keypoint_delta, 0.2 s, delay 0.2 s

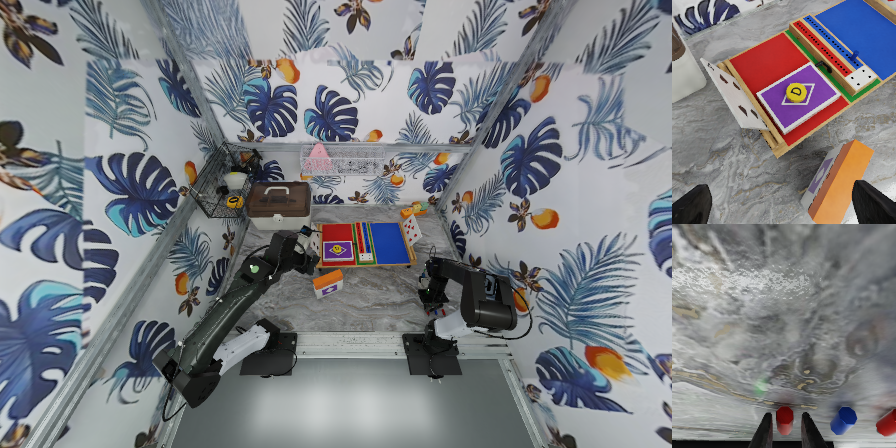R 401 883 249, 1 94 -35, 100 0 3, 19. L -97 629 370, 37 68 63, 86 0 -51, 89. Camera 899, 1 78 63, 100 -1 0

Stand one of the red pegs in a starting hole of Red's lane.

R499504502495498498504498498 L500500500504500498497500502
